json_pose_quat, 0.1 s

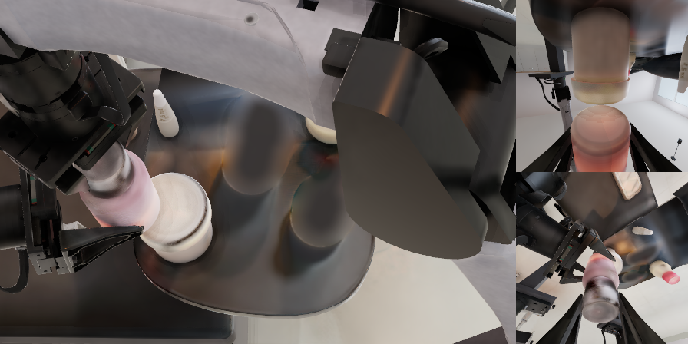R 278 78 817, 2 -2 -100, 56 -83 3, 44. L 275 76 730, -10 -98 -18, 100 -10 -1, 62. Camera -5 9 1328, 40 -9 -91, -32 -95 -5
{"right": {"position": [0.278, 0.078, 0.817], "rotation": [0.011, 0.957, 0.291, 0.008], "gripper": 0.044}, "left": {"position": [0.275, 0.076, 0.730], "rotation": [0.427, 0.568, 0.518, -0.477], "gripper": 0.062}}

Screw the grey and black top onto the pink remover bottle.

{"right": {"position": [0.276, 0.077, 0.811], "rotation": [0.006, 0.980, 0.201, -0.007], "gripper": 0.043}, "left": {"position": [0.278, 0.076, 0.730], "rotation": [0.429, 0.565, 0.520, -0.477], "gripper": 0.021}}
